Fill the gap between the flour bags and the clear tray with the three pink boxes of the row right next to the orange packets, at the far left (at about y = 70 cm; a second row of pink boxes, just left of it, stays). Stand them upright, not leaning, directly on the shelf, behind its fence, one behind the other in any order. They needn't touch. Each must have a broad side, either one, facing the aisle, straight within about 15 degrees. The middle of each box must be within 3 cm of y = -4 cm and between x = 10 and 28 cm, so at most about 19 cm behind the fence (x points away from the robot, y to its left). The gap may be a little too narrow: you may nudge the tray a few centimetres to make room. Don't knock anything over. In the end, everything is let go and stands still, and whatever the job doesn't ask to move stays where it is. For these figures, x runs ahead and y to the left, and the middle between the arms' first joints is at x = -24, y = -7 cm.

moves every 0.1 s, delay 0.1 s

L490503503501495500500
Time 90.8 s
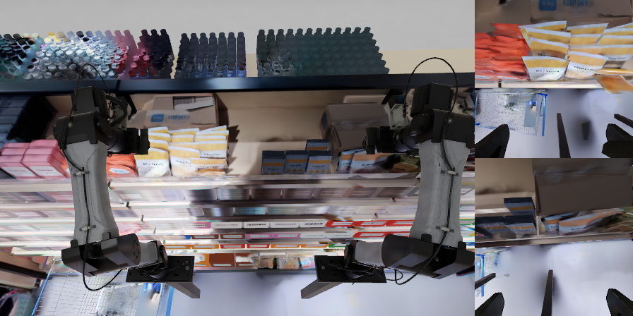C558 R597655361500588547600502497092 L421656363500588548600499503092

L479505505502490501500
L467508508503485501500
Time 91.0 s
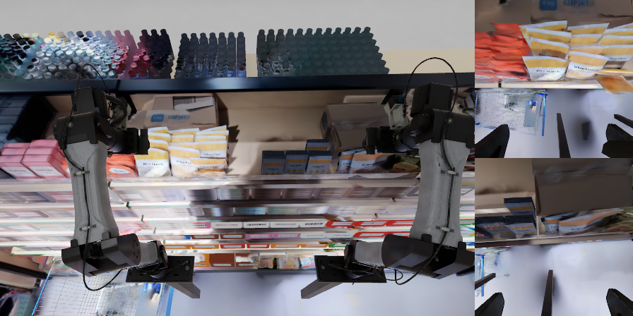C558 R597655361500588547600502497092 L420657364499588548600499505092

L460509509503482501500
L465509507502484501500
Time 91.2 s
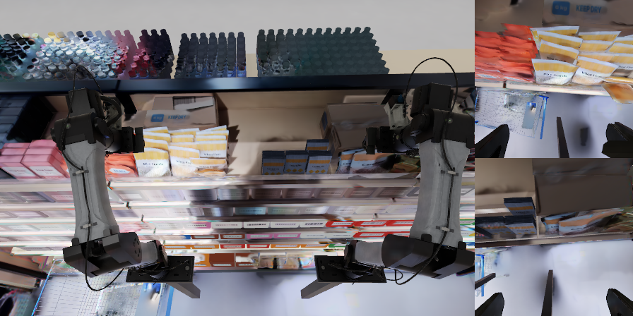C558 R597655361500588547600502497092 L415658365495587550599499512092

L465510507502483501500
L462510508503482501500
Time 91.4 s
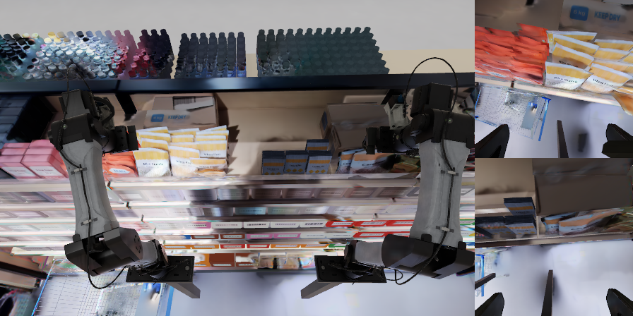C558 R597655361500588547600502497092 L409659367490586550598499521092

L465508506502483501500
L464510505501482500500
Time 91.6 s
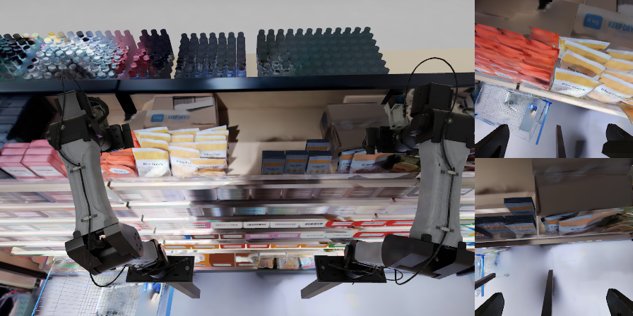C558 R597655361500588547600502497092 L403661369485585551596499529092

L461510507502481501500
L464509506502483501500
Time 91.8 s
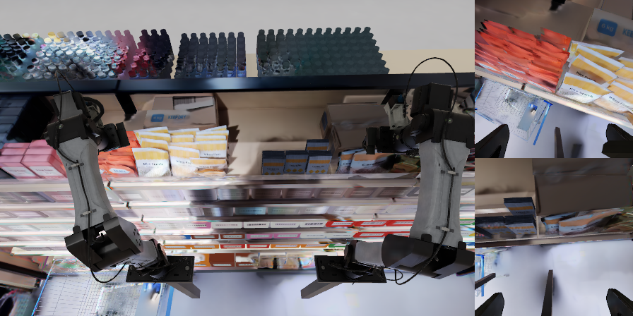C558 R597655361500588547600502497092 L398662370480584551593499537092

L463511505502482501500
L460511506503481502500
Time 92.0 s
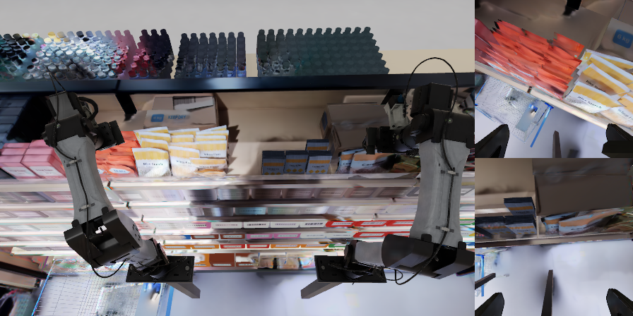C558 R597655361500588547600502497092 L392664372476583550589499545092

L464510505502482502500
L463511504501482501500
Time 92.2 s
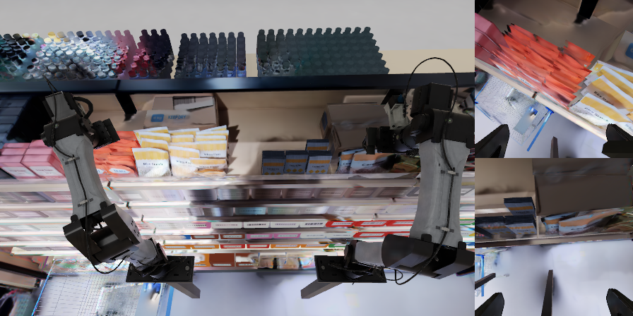C558 R597655361500588547600502497092 L386665374470582549585499553092

L459511505502480502500
L463508504502482502500
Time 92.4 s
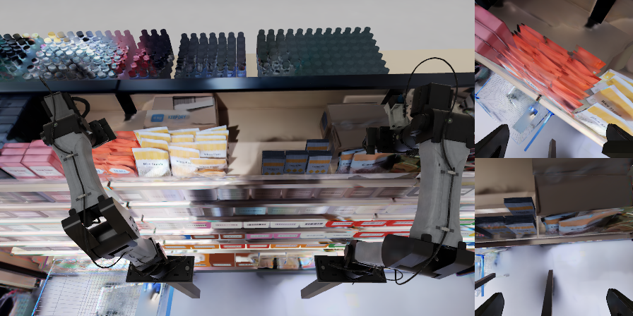C558 R597655361500588547600502497092 L380667375466581547580499560092

L462508504501481503500
L458506506502480504500
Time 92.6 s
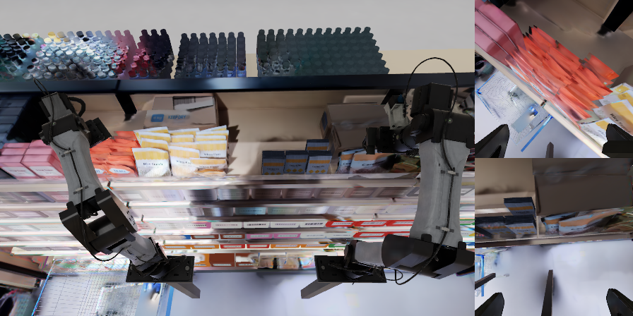C558 R597655361500588547600502497092 L375670376462581544575499567092

L460502506503481504500
L458498506504480505500
